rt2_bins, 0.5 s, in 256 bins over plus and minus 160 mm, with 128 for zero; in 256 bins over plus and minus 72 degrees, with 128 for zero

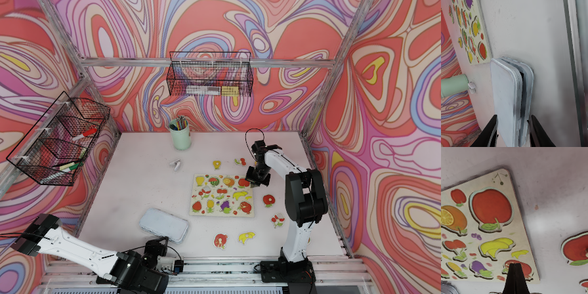R 339 -204 67, -2 19 -98, -34 -92 -17, 0. L 86 162 67, 69 -28 -67, -62 23 -75, 35. Camera -127 -48 895, 65 -1 -76, -1 -100 0

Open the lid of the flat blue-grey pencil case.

0 129 129 128 128 128 128 255 130 129 126 129 128 128 163
